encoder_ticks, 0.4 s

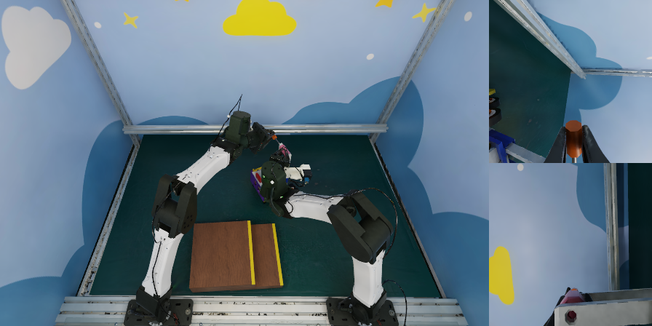R joints 42 113 66 43 61 96, 467 -93 223, 94 -34 -2, 0 6 -100, 20. L joints -28 129 114 -9 23 -76, 546 -54 225, 56 -74 -38, 17 -34 92, 14. Camera -126 36 892, 63 1 -78, 0 -100 -1
2527,3330,2802,2542,2737,3144,20,1729,3520,3347,1950,2312,1186,14

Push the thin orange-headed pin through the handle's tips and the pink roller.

2526,3329,2801,2544,2738,3145,0,1712,3495,3319,1934,2291,1192,0
